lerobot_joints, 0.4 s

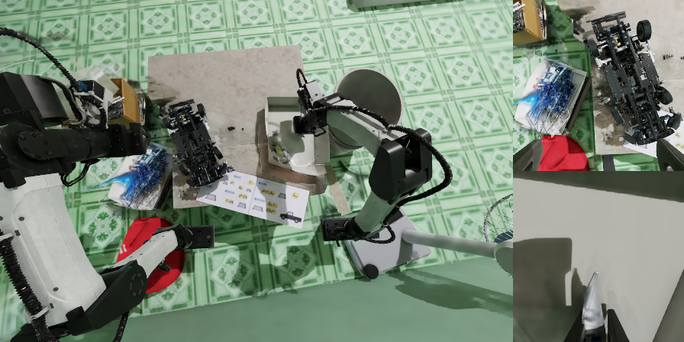R joints 21 119 85 -46 0 16, 399 -156 256, 16 6 -99, 10 -99 -4, 17. L joints 13 77 97 -83 6 11, 276 353 530, 45 -1 -89, 1 -100 1, 94. Camera 89 51 962, 20 -2 -98, -5 -100 1
{"right_j1.pos": 21.5, "right_j2.pos": 118.9, "right_j3.pos": 85.4, "right_j4.pos": -46.4, "right_j5.pos": 0.3, "right_j6.pos": 15.9, "right_grip.pos": 18, "left_j1.pos": 12.7, "left_j2.pos": 77.2, "left_j3.pos": 97.0, "left_j4.pos": -83.5, "left_j5.pos": 6.0, "left_j6.pos": 10.5, "left_grip.pos": 100}

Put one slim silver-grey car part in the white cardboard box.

{"right_j1.pos": 22.3, "right_j2.pos": 118.6, "right_j3.pos": 83.9, "right_j4.pos": -45.7, "right_j5.pos": 2.8, "right_j6.pos": 16.3, "right_grip.pos": 0, "left_j1.pos": 12.7, "left_j2.pos": 77.2, "left_j3.pos": 97.0, "left_j4.pos": -83.5, "left_j5.pos": 6.0, "left_j6.pos": 10.5, "left_grip.pos": 100}
